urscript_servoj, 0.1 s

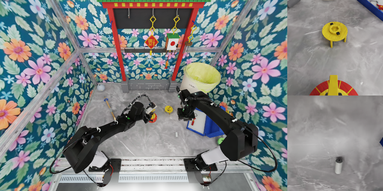R joints 17 91 78 -78 -3 24, 258 -215 138, -6 4 -100, -11 -99 -3, 33. L joints -39 87 48 9 18 11, 307 -7 144, 44 -74 -50, -86 -51 0, 5. Camera -46 62 799, 62 0 -78, 0 -100 0
servoj([0.3033, 1.5851, 1.3606, -1.3613, -0.0586, 0.4197]) # right
rq_move(163) # right
servoj([-0.6770, 1.5156, 0.8315, 0.1484, 0.3132, 0.1850]) # left
rq_move(241) # left

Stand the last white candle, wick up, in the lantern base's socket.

servoj([0.3442, 1.7027, 1.2446, -1.3472, -0.1505, 0.4605]) # right
rq_move(255) # left
